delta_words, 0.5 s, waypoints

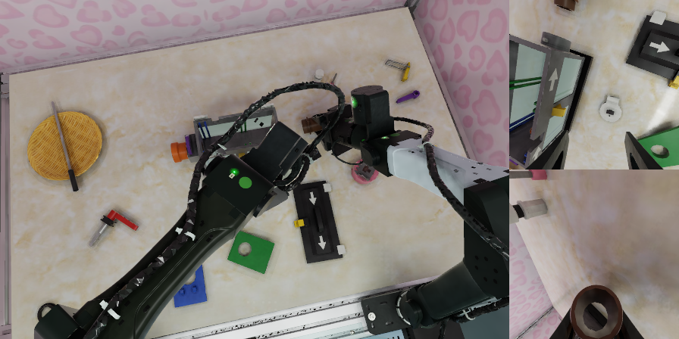R 156 725 322, -45 74 51, 27 65 -71, 35. L 18 628 163, 12 94 32, 49 22 -84, 52. Camera 767, 0 96 28, 100 0 0

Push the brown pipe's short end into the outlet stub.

R left 26 up 13 near 19 ccw 1 tipleft 11 close 12 L up 1 away 3 tipaway 1 close 1
